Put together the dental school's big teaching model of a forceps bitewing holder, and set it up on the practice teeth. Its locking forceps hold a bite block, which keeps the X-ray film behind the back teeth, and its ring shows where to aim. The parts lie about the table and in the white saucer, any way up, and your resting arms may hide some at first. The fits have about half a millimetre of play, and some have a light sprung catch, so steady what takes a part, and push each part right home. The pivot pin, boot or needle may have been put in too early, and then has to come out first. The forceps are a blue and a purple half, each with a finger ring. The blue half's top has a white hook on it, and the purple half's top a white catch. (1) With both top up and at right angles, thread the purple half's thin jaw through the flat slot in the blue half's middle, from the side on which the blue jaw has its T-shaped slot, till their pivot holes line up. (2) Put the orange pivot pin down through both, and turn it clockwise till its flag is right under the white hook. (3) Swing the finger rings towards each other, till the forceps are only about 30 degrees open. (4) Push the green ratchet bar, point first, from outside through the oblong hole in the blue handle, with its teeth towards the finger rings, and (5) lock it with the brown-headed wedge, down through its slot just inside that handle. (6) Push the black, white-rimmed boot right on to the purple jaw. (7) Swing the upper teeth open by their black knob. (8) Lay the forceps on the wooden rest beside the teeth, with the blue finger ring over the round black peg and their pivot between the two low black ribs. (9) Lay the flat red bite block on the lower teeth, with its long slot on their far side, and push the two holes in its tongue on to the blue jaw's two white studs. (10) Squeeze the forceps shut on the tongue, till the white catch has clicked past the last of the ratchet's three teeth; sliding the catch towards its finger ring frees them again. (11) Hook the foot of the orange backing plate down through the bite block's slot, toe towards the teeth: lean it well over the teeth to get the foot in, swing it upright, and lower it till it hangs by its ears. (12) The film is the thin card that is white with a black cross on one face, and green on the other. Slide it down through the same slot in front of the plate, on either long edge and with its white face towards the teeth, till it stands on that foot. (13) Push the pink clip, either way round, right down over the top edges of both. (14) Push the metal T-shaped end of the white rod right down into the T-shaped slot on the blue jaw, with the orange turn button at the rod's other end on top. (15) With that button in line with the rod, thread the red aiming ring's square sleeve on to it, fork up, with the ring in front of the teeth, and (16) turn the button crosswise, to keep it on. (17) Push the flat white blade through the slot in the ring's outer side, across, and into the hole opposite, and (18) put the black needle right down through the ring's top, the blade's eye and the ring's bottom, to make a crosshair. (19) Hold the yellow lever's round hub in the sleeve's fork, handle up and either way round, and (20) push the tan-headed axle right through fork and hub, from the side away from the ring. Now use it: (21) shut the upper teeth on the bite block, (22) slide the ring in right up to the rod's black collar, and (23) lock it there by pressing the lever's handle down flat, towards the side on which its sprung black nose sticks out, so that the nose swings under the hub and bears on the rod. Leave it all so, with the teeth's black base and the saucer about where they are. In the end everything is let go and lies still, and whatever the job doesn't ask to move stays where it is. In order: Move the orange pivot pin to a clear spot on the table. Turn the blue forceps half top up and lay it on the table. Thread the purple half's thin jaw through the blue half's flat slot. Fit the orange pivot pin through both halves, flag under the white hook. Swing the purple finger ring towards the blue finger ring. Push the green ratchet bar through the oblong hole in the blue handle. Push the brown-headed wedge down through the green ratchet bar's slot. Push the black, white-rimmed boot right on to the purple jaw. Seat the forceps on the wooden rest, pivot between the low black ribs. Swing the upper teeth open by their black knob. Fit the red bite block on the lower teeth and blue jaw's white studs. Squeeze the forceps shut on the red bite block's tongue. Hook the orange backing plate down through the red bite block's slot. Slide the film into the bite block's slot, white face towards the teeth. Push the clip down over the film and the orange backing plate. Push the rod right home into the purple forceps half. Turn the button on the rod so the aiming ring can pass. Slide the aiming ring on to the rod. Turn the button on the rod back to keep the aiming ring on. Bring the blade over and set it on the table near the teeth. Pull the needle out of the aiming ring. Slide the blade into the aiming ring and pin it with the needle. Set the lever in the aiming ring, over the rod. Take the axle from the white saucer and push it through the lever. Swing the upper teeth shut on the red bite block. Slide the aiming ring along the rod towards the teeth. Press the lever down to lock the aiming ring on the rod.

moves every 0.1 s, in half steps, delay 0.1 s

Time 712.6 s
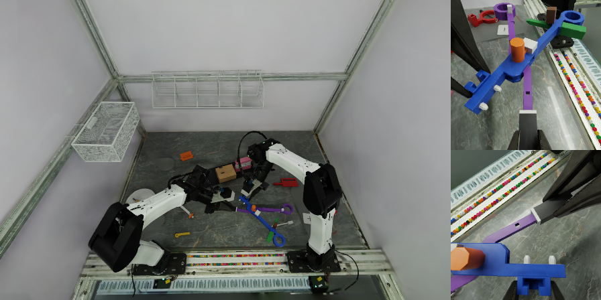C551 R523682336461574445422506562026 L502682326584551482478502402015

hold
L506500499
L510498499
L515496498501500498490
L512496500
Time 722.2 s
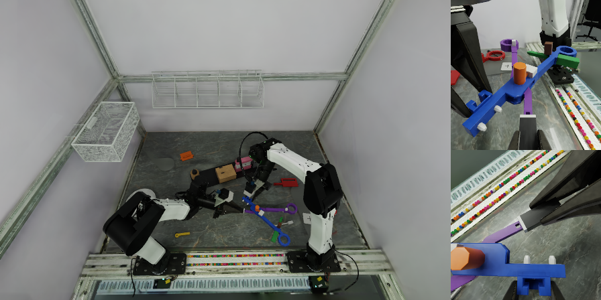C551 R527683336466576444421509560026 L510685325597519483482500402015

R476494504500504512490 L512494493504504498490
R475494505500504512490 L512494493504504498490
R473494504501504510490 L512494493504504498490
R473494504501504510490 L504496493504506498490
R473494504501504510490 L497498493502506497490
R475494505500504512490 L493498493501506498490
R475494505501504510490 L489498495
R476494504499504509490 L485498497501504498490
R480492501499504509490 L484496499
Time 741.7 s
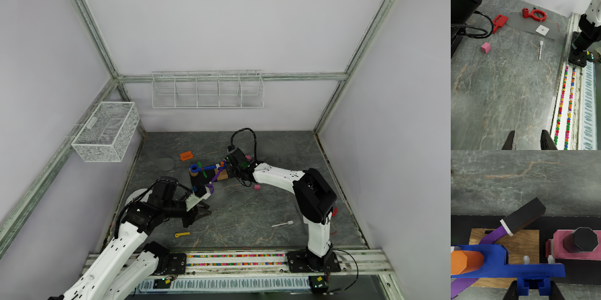C551 R513696381476575561595505531026 L480664314581556519532487406022

R482522513496504495490
R481524514496502495490
R482522513
R484520514
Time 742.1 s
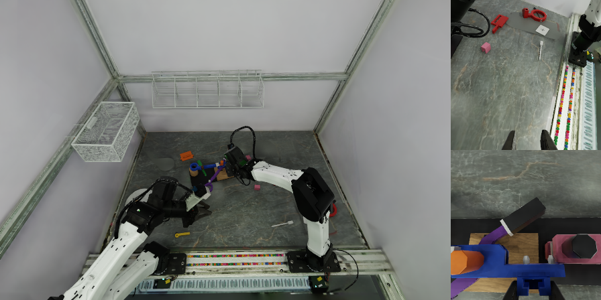C551 R513696382478577560596504529026 L480664314581556519532487406022

R484518514
R484518514
R484518514
R484514514
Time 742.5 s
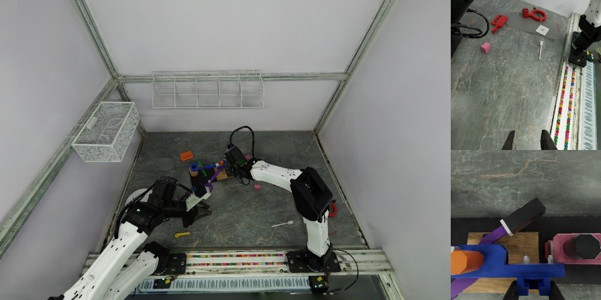C551 R512698382480578559596503529026 L480664314581556519532487406022

R486504510
R494498506
hold
hold
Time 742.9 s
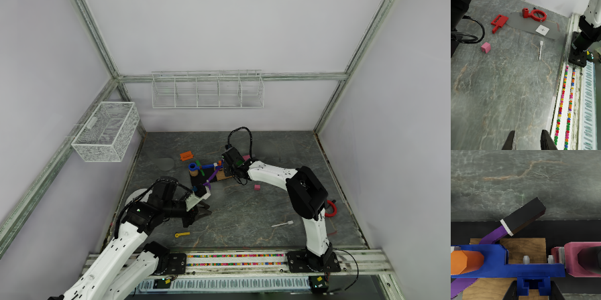C551 R510699383478577560596504529026 L480664314581556519532487406022

R502500497
R502500497
R502500497
R502500497
R502500497
R504500498
R504500498
R502500497
R501502498500502500490
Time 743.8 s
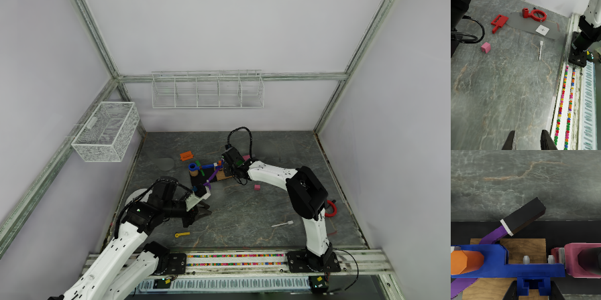C551 R510699383478577560595504529026 L480664314581556519532487406022

R500504500499504502490
R501504503
R501504503
R499506502
R498510503
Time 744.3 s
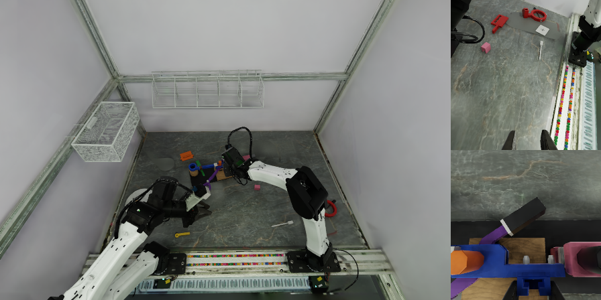C551 R510699383479577560596504529026 L480664314581556519532487406022

R498514503
R498516503
R499520502
R499526502
R499526502
R500524500
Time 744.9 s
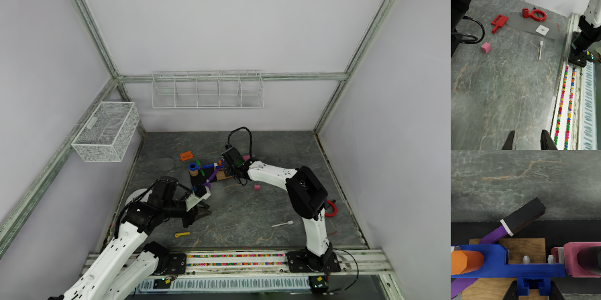C551 R510699383479577561596504529026 L480664314581556519532487406022

R501524498
R501524498
R503524499
R503524499
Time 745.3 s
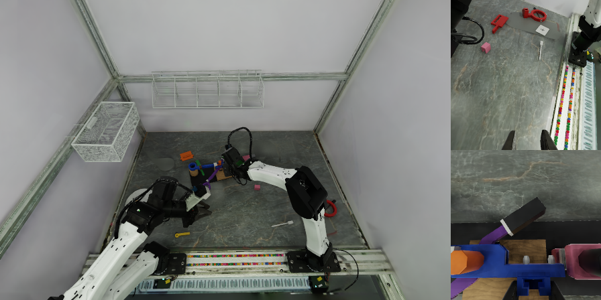C551 R510699384478576561596505528026 L480664314581556519532487406022

R502522497
R501514498
R501506498
R503504499
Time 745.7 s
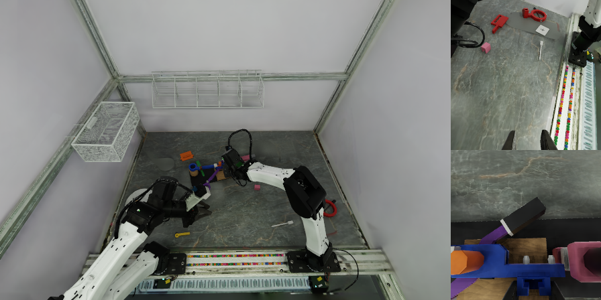C551 R510702384479577561596505528026 L480664314581556519532487406022

R501502498
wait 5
R501504498
R500508500
R501512498
R501516498
R501512498
R503508499
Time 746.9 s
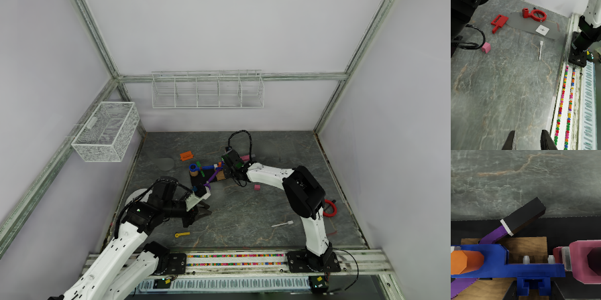C551 R510703384479577561596505527026 L480664314581556519532487406022

R503504499
R501504498
R501504498
hold
R501504498
R501502498
R501502498
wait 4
R501502498498500499514
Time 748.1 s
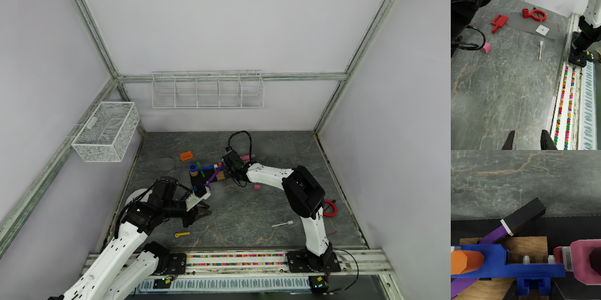C551 R510703384479577561596505527026 L480664314581556519532487406022

R501502498498500499507
hold
hold
hold
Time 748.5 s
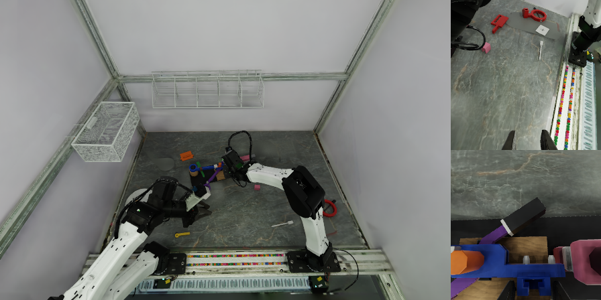C551 R510703384479577561596505527033 L480664314581556519532487406022

hold
hold
R506478480
R510456462
R513456465
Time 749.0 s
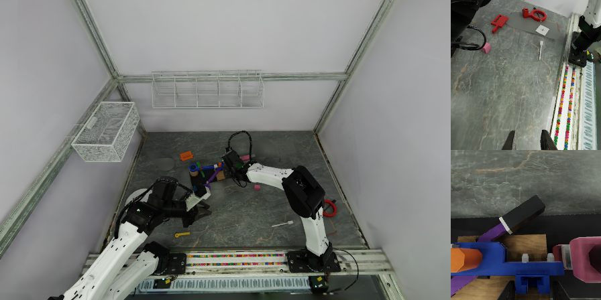C551 R511704383480578560596504527033 L480664314581556519532487406022

R508450477
R503458492505502503500
R505470496505504503500
R504472498505504503500
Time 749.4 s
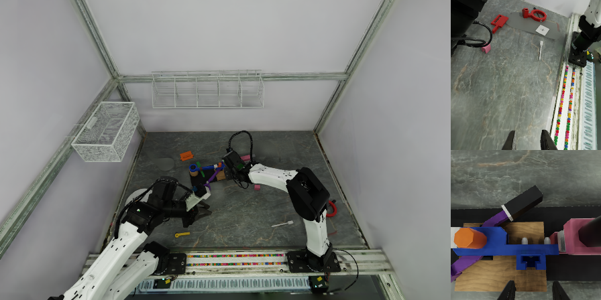C551 R512701379480579559596503528033 L480664314581556519532487406022

R501472498505502503500
R498472499504502505500
R498478499
R500488500
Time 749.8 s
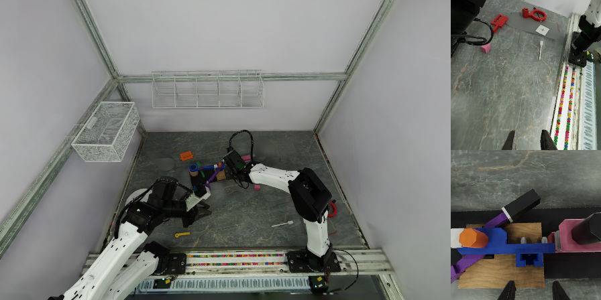C551 R512698379480577560596504527033 L480664314581556519532487406022

hold
R501506498
R500506500
R500504500
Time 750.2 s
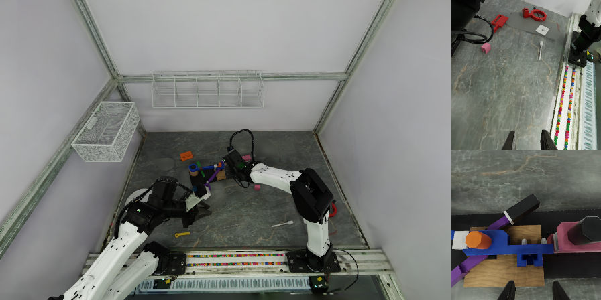C551 R512698379480577561596505527033 L480664314581556519532487406022

hold
hold
L489514524506508506540
L476528549511514512540
L466538568517520518525
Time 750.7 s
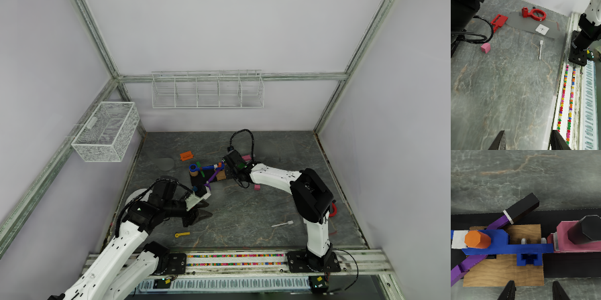C551 R512698379480577561596505527033 L478666318579558519531488406061

L477526543516520512505
L481518533513518509500
L479512536511510509500
L473518554504504512500
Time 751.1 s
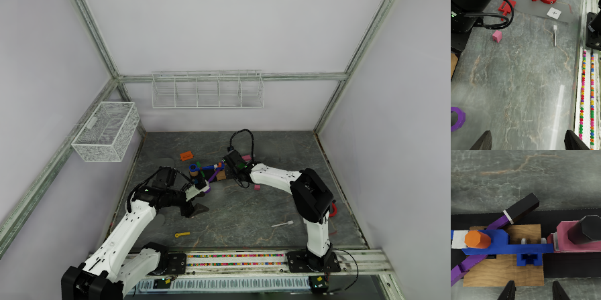C551 R512698379480577561596505527033 L475670327576563517527493404065

L468526560500500514500
L465534563499502516500
L460536567503504518500
L457540570501504520500
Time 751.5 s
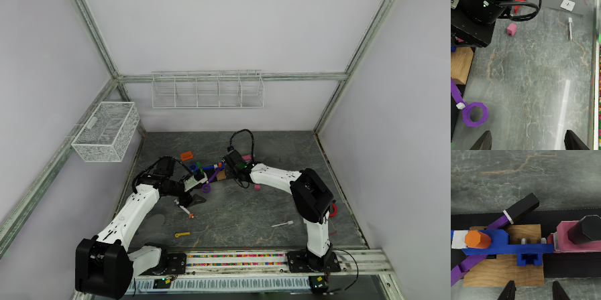C551 R512698379480577561596505527033 L471674337572567516528493404065

L466532549503504518500
L466532549501504517500
L464534553501504517500
L457540567498502518500
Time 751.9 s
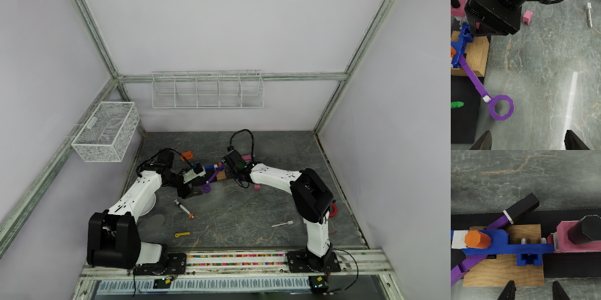C551 R512698379480577561596505527033 L466678349567572516527496404065

L464536548496502517500
L465534547496504517500
L465534551498504518500
L459540564497502519500
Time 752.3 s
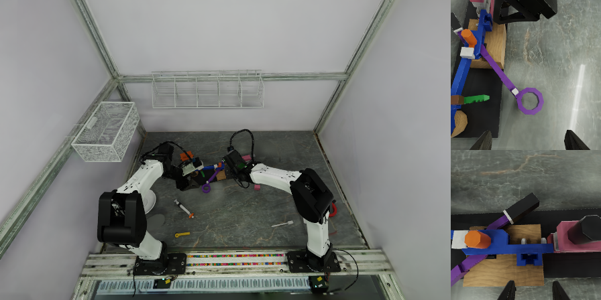C551 R512698379480577561596505527033 L462682360563576516526499403065

L465538544495502516500
L463538543494502517500
L463538547494502517500
L458540558495502518500
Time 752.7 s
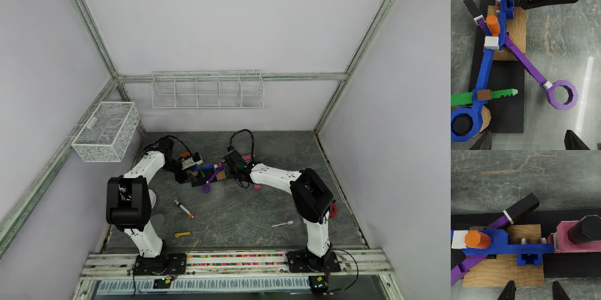C551 R512698379480577561596505527033 L458686370558580516526501403065

L463540543493502515500
L466536531493502515500
L470532524491502513500
L473530523492502512500
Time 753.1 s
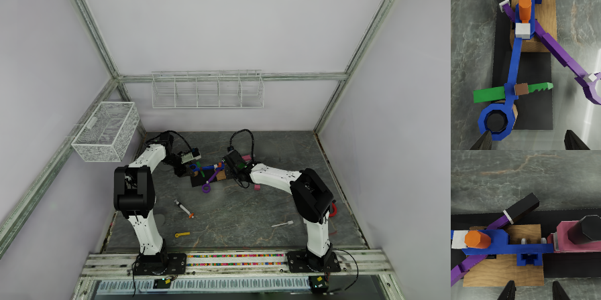C551 R512698379480577561596505527033 L454690379553583517525504403065

L474530519492502512500
L477528509491502511500
L481522500490500508500
L483520496491500506500
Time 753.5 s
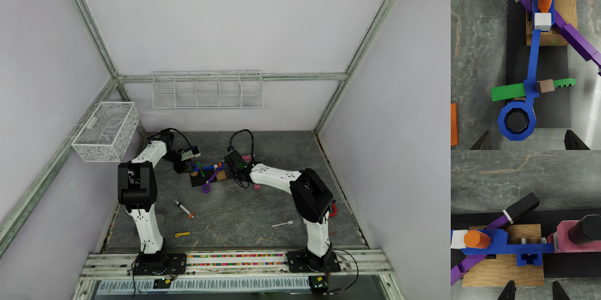C551 R512698379480577560596504527033 L452692384550585517524505403065

L483520496491500506500
L483522501491500506500
L483524504491500506500
L482524503491500506500
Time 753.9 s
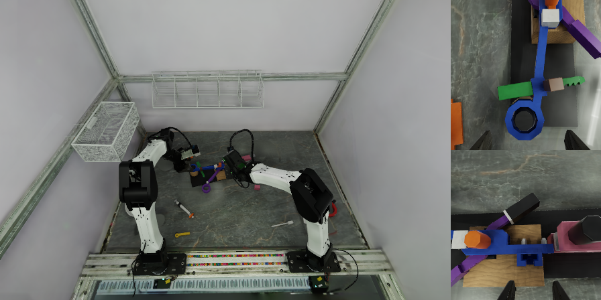C551 R512698379480577560596505527033 L451692386549585517524506403065

L484522499490500505500
L485520493490500505500
L489518488490500505500
L489516484491500503500
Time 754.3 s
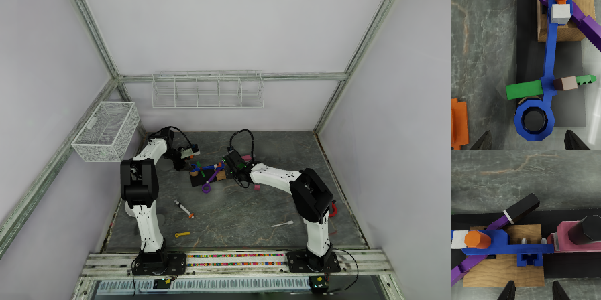C551 R512698379480577560596505527033 L451693388548586517523506403065

L490516486491500503500
L490516486491500503500
L491514487491500503500
L494510491493500503500
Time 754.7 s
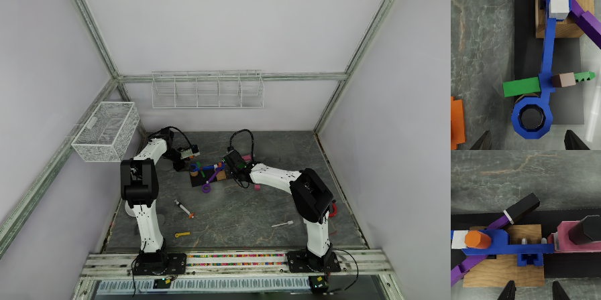C551 R512698379480577560596505527033 L450695387548587514523503403065

L498504496
hold
hold
hold
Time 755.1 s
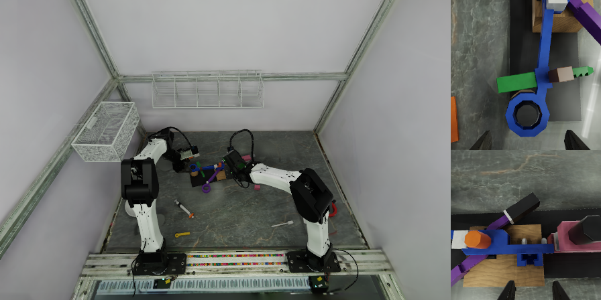C551 R512698379480577560596505527033 L450695386547587513523502403065

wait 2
L510514511503498499500
L518530521507496500500
L528546520
L534558510501498498500
L535552494
L530542483498500499500
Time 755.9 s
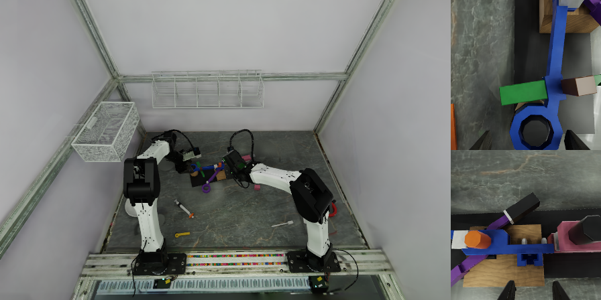C551 R512698379480577560596505527033 L453702388547587514523503403065

L521524478
L517510480
L515496481
L515486481
